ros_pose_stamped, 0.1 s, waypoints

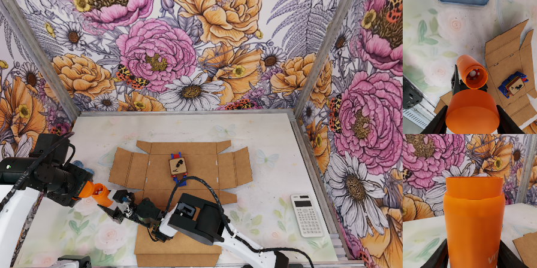R 238 270 105, 38 91 15, 92 -38 1, 53. L 208 283 246, 30 -6 -95, 85 -43 30, 53. Camera -119 -69 897, 63 -1 -77, -2 -100 0
right_pose: {position: {x: 0.2376, y: 0.2703, z: 0.1053}, orientation: {x: -0.540, y: -0.366, z: -0.632, w: 0.417}}
right_gripper: {position: 0.0529}
left_pose: {position: {x: 0.2075, y: 0.2830, z: 0.2464}, orientation: {x: 0.837, y: 0.524, z: 0.115, w: 0.106}}
left_gripper: {position: 0.0535}

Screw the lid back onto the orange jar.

right_pose: {position: {x: 0.2377, y: 0.2702, z: 0.1057}, orientation: {x: -0.542, y: -0.364, z: -0.629, w: 0.422}}
right_gripper: {position: 0.0120}
left_pose: {position: {x: 0.2067, y: 0.2689, z: 0.2472}, orientation: {x: 0.831, y: 0.535, z: 0.111, w: 0.108}}
left_gripper: {position: 0.0461}
